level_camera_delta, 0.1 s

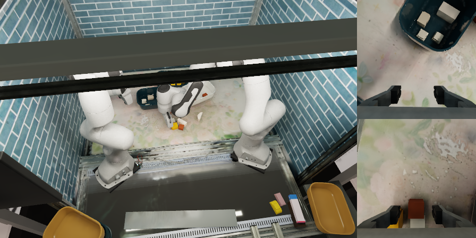R -80 1141 834, 0 100 -1, -33 1 94, 52. L -361 1073 944, 0 100 0, 67 0 -74, 55. Camera 1191, 0 81 59, 100 0 0

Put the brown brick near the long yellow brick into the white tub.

R498509502500500500501 L499502501500500501501
